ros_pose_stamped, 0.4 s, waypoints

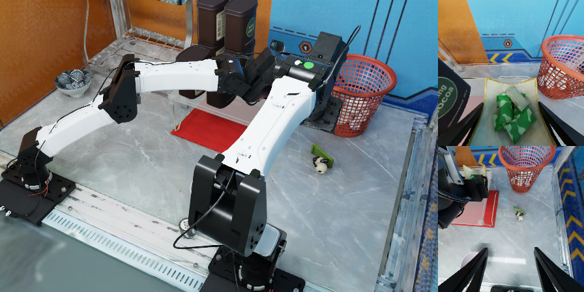R 253 -306 256, 61 6 -79, 5 -100 -4, 72. L 476 -154 165, 90 -3 -43, -4 -100 -1, 82. Camera -437 -434 807, 66 32 -68, 44 -90 0
right_pose: {position: {x: 0.2528, y: -0.3060, z: 0.2565}, orientation: {x: -0.947, y: -0.015, z: -0.320, w: 0.028}}
right_gripper: {position: 0.0724}
left_pose: {position: {x: 0.4758, y: -0.1540, z: 0.1650}, orientation: {x: 0.846, y: -0.020, z: 0.533, w: 0.004}}
left_gripper: {position: 0.0824}

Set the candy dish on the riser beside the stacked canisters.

right_pose: {position: {x: 0.2593, y: -0.3163, z: 0.2693}, orientation: {x: -0.939, y: -0.002, z: -0.345, w: 0.001}}
right_gripper: {position: 0.0732}
left_pose: {position: {x: 0.4770, y: -0.1482, z: 0.1703}, orientation: {x: 0.835, y: 0.003, z: 0.551, w: 0.017}}
left_gripper: {position: 0.0413}
